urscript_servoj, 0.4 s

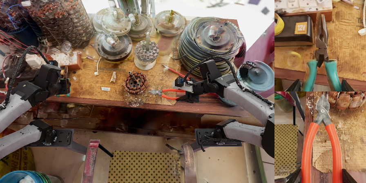R joints 23 68 36 -34 -36 -52, 187 -211 100, 7 67 -73, 99 -10 0, 54. L joints -27 53 37 -44 -15 -26, 227 335 123, 55 1 -84, 5 -100 2, 57. Camera -149 -19 909, 40 0 -92, 0 -100 -1
servoj([0.4098, 1.1796, 0.6268, -0.5859, -0.6291, -0.9160]) # right
rq_move(107) # right
servoj([-0.4636, 0.9288, 0.6525, -0.7684, -0.2607, -0.4538]) # left
rq_move(99) # left

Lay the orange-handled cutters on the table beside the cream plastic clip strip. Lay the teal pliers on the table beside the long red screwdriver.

servoj([0.6799, 1.1604, 0.6782, -0.4334, -0.4812, -0.5252]) # right
rq_move(220) # right
servoj([-0.4562, 0.9038, 0.6746, -0.8021, -0.2506, -0.3867]) # left
rq_move(209) # left
